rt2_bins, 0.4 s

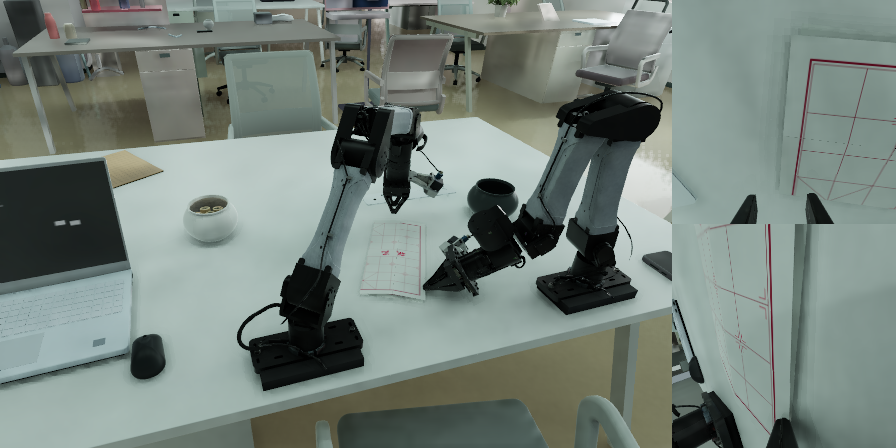R 92 16 14, 33 73 -60, -26 -54 -80, 0. L 367 -21 57, 10 -3 -99, -92 39 -10, 31. Camera -555 434 631, 81 -26 -53, -30 -95 1

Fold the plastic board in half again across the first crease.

0 128 128 126 128 128 128 255 128 128 128 128 128 128 173
